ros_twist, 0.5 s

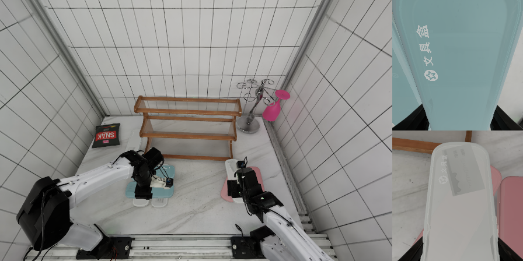R 235 -252 67, 61 4 -79, 6 -100 0, 72. L 211 155 61, -3 3 -100, -100 0 3, 72. Camera -56 -59 791, 65 0 -76, -1 -100 0

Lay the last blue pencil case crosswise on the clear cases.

right_twist: {linear: {x: 0.000, y: 0.000, z: 0.000}, angular: {x: 0.00, y: 0.00, z: 0.00}}
right_gripper: {position: 0.031}
left_twist: {linear: {x: 0.000, y: 0.000, z: 0.001}, angular: {x: 0.00, y: 0.00, z: 0.01}}
left_gripper: {position: 0.032}
